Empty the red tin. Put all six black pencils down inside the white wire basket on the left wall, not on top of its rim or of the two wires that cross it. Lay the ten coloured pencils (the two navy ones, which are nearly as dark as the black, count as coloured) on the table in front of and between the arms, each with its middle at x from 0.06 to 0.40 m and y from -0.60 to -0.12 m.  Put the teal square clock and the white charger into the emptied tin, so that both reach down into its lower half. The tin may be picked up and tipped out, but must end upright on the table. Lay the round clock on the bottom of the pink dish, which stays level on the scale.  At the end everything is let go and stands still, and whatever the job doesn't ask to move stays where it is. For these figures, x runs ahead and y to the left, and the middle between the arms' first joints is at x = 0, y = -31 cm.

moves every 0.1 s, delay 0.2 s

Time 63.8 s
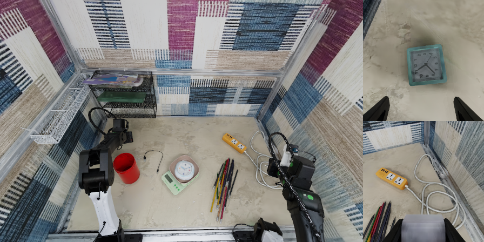C548 R607664334527555579595500468050 L408710396474579556594508533080

L496486517510496498500
L496487515508497499500
L497488514507497499500
L497489513507497500500
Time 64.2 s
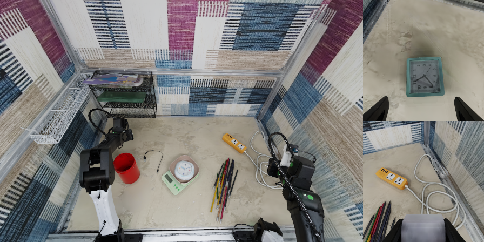C548 R607664334527555579595500468050 L407709398473576559593504537080

L497492510506498500500
L499495506504499500500
L499498503
hold
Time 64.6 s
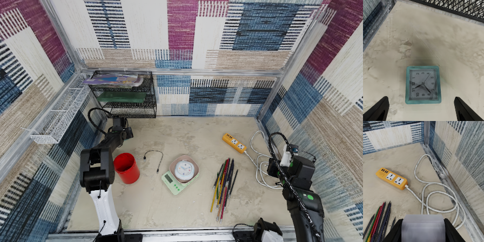C548 R607664334527555579595500468050 L407706402473573563592501539080

hold
hold
hold
hold
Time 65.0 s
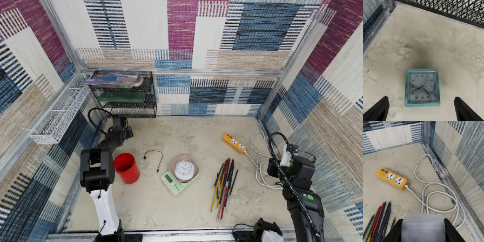C548 R607664334527555579595500468050 L407706402473572563592501539080

L498513503499499500500
L497526507
L496533508499498500500
L496531507
L496520506
L495510507503498501500
